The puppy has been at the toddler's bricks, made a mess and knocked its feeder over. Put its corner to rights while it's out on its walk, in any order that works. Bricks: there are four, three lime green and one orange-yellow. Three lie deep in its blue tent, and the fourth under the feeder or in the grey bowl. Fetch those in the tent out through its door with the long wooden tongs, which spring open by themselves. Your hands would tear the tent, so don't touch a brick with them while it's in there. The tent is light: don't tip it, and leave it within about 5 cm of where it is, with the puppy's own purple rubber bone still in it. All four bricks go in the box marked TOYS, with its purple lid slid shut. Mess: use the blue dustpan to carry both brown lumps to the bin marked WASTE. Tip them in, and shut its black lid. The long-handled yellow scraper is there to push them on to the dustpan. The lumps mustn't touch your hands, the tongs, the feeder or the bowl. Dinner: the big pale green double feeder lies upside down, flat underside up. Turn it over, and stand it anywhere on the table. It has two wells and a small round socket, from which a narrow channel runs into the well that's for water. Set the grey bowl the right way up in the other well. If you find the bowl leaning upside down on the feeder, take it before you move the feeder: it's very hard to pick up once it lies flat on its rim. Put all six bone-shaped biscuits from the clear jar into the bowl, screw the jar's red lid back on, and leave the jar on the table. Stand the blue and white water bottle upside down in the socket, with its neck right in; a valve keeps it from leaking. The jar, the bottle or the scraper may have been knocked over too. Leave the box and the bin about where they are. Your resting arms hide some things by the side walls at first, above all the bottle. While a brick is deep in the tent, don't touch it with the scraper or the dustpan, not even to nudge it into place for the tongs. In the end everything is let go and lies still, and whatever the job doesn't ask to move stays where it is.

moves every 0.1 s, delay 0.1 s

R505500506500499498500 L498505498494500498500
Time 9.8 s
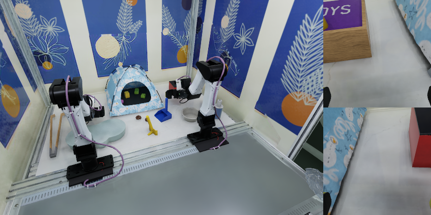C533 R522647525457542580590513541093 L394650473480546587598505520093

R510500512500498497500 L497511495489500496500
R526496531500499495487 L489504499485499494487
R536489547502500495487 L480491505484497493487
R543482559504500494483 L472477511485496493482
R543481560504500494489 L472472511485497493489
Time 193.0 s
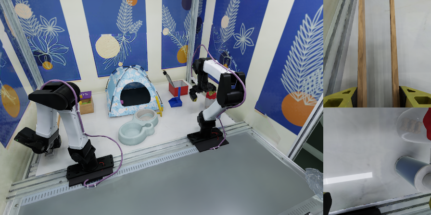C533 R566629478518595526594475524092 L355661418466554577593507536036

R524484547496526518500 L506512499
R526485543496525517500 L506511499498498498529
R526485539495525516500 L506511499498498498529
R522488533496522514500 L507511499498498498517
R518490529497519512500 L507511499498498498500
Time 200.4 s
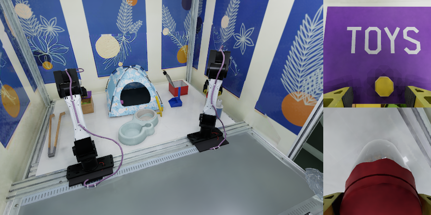C533 R586640504502600506597500474065 L358648513481579558594499533049

R500498500 L500497508503501502500
L501497508503501502500
L501497508503501502500
L501497508503501502500
L500497507503501501500
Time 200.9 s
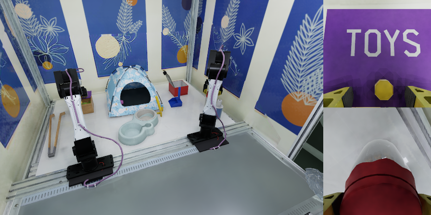C533 R586639504502600507597500474065 L358648514480579558594499533049

L499498505
L499498503
L499498502
hold
hold
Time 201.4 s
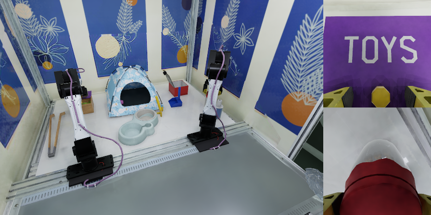C533 R586639504502600507596500474065 L358648515480577560595500532049

hold
R499492496498500501490 L500501499500500500460
R498483492496500501490 L500501499500499500460
R498471494 L500501499500500500477
R499460496499500501490 L500501498500500500493
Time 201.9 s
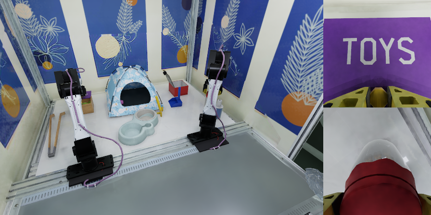C533 R586638504502600506596500474065 L358648516480577560595499532016

R500465500500500500490 L500501498499499500493
R500474500500500500490 L500501498499499500493
R499485497
R499491496
R499494496 L500500496500500500490
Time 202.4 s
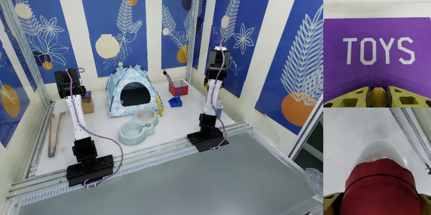C533 R586628505502600509596500474065 L358648516480577560595499532016

R500494498 L501499494501500501490
R500494498 L504499486
R500494499 L508498478
R500496499 L511499470
R500498499 L513499467
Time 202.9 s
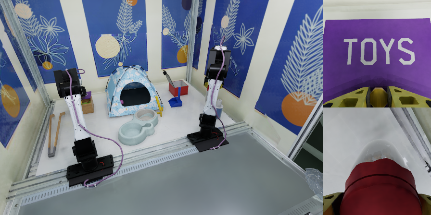C533 R586627505502600508596500474065 L359648513479576562595500533016

L513499466
L514499465
L514499466
R501502501 L513500468
R501502501 L512500472498501499490
